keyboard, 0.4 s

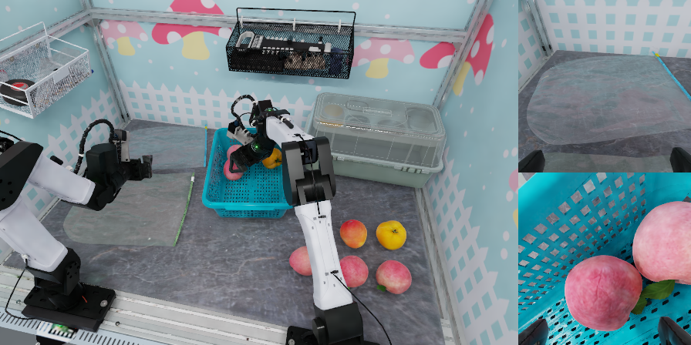R -56 671 748, -53 82 22, 60 18 78, 85. L -378 625 724, 4 31 95, 100 1 -4, 94. Camera 744, 0 69 73, 100 0 0

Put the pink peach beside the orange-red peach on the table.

R> a10 f17 w4
